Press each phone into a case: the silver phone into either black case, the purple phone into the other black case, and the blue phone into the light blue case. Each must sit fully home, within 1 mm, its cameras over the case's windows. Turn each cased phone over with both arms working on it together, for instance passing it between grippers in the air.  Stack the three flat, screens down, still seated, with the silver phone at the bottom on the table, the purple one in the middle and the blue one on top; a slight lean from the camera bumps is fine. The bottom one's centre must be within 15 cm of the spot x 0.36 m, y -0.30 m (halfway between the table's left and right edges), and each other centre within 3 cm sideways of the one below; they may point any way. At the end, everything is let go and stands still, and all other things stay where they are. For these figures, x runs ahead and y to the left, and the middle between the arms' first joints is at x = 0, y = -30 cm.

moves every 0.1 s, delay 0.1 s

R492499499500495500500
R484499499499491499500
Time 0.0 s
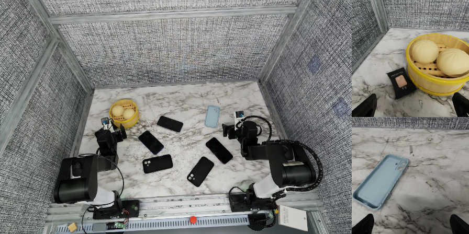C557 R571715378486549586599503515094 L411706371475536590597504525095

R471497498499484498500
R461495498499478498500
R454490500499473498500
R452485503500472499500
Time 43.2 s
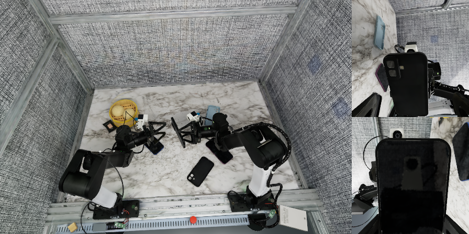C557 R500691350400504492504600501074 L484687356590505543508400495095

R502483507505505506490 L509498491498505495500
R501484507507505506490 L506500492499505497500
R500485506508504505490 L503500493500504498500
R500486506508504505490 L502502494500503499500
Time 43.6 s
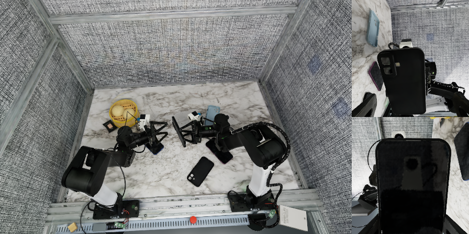C557 R500690350400502493502600498074 L486685355591501540504400495095

R500486506508504504490 L502503495
R500486506508504504490 L502504495
R500488505508503504490 L501504495
R500489504507503503490 L501504496
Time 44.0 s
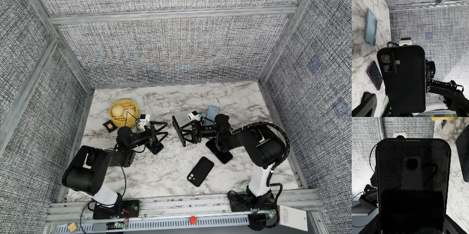C557 R500688351400501495501600500074 L486685354592501539503400495095

R500491502505502502490 L501502497
R500495501503501501490
R500496500
R500497499
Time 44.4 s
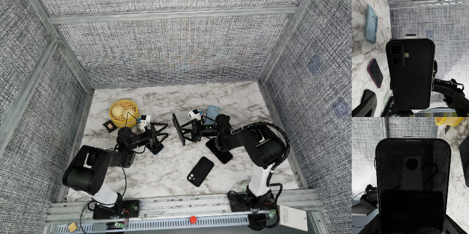C557 R500687351400499496499600503074 L487686353592501538503400495095

R500497499
R500498499
R500498499
R500498499
R500498499
R500498499
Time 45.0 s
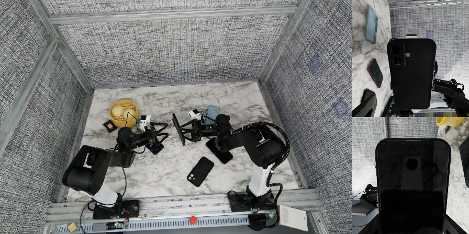C557 R500687351400499496499600504074 L487686353592501538503400495095

R500498499
R500498499
hold
hold
hold
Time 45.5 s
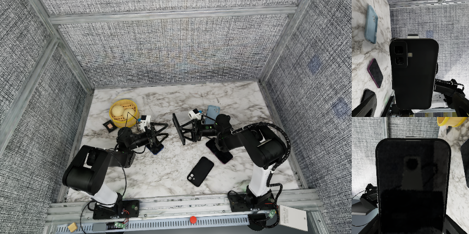C557 R500686351400499496499600505074 L487686353592501538503400495095

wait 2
L507500503
L514500505500502500500
L519500508501502500500
L519496512
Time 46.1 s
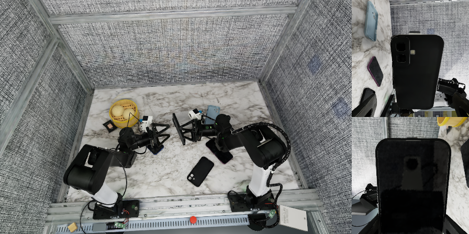C557 R500686351400499496499600505074 L490688353594502535504400497095

L517493513503500499500
L514493513504500499500
L511495512503499499500
L509494511503499499500
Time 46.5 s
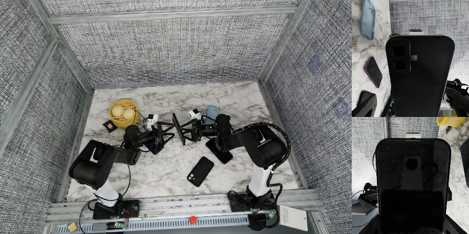C557 R500686351400499496499600505074 L495688355594502533504400496095

L509492510503499499500
L510491511504498499500
L510492511503498499500
L507494509502498499500
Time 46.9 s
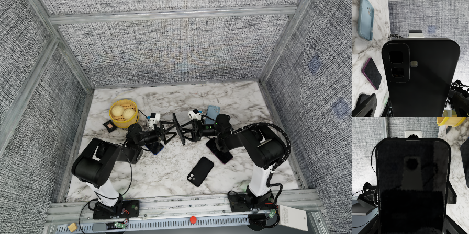C557 R500686351400499496499600505074 L498687355594502533503400495095

L504495509
L502495509
L502495508
L502494508
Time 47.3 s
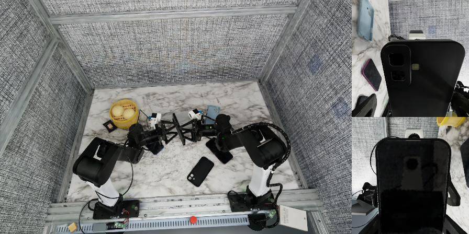C557 R500686351400499496499600505074 L498688356594502533504400496095

L502493508503499499500
L502494506
L501496503
hold
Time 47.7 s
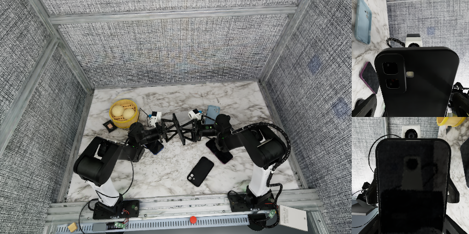C557 R500686351400499496499600505074 L498686358594501534503400494095

hold
hold
L500499500501500500466
L500499500500500500465
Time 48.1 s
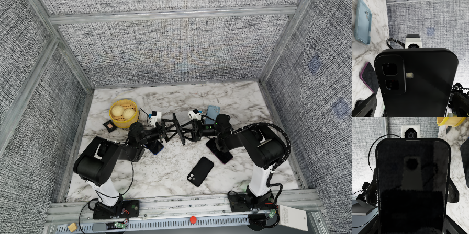C557 R500686351400499496499600505074 L498686358594501534503400494079

L500499500500500500481
L500499500500500500487
L500499500500500500487
L500500500500500500487
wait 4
R500500500500500500522
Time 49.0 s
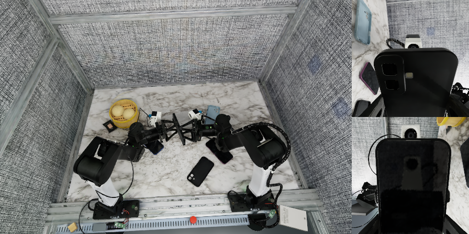C557 R500686351400499496499600505074 L498686358594501534503400494074

R500500500500500500522
R500500500500500500516
hold
hold
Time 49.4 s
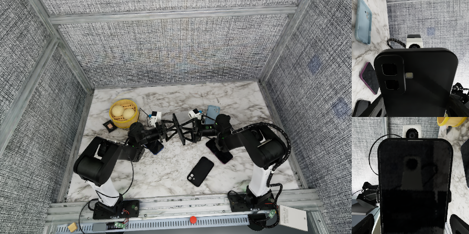C557 R500686351400499496499600505094 L498686358594501534503400494074

hold
R513501505
R525502509499500499500
R531504510498501491500 L494501498500500503490
R530507506497501482500 L488504497499500506490
R524510498495500476500 L488510498496500513490
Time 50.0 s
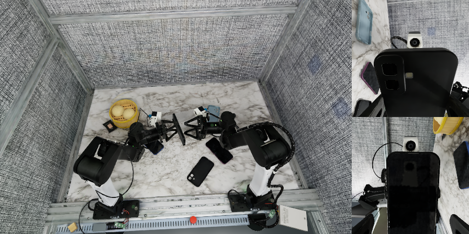C557 R508685356400504501504600506094 L498688358594503534505400495074

R523517496493500472500 L491513498495501519490
R526532495488501468500 L496517499493502523490
R531540492485503465500 L499522501492502526490
R535538488485504462500 L498528500490501528490
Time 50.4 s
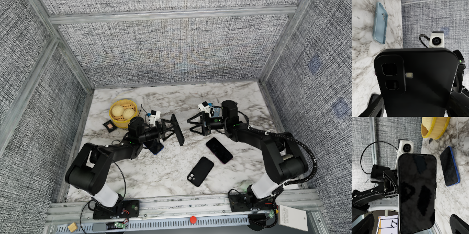C557 R512686358403523503523597508094 L497690360591521534523403499074

R536534484486504461500 L498532497488501529490
R537531481487503462500 L498532494488501529490
R536531479487503463500 L497530494488501529490
R527527480508488472500 L496532495488500529490
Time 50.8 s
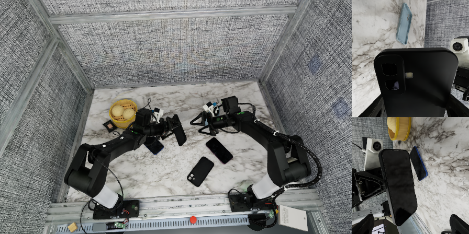C557 R521692358416554507554584502094 L498696362582547532548412506074

R518519484528473480500 L495535496487500529490
R510510488544459487500 L494536494486500530490
R505503492553451491500 L493534494486500530490
R510504493537462486500 L493531494486500529490
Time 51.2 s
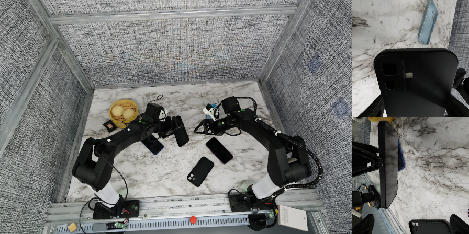C557 R525697355424565504560566546094 L500703364567570526569429513074

R516508493520477480500 L492530493486499529490
R521511492505490475500 L490530492486499530490
R525515490497497473500 L488530490486499530490
R526517486493500472500 L487529489486499531490
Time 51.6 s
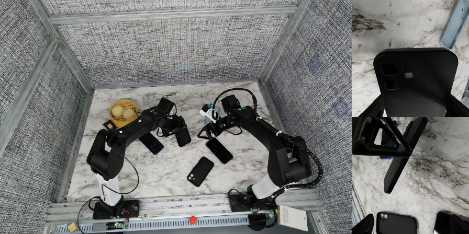C557 R530699356437578507560542568094 L502710367547586519585450518074

R528519485491502471500 L485528488486499531490
R529521485490504470500 L484528488485498531490
R529521485489504469500 L482527486485498532490
R528521486489505471500 L479528484485497530490
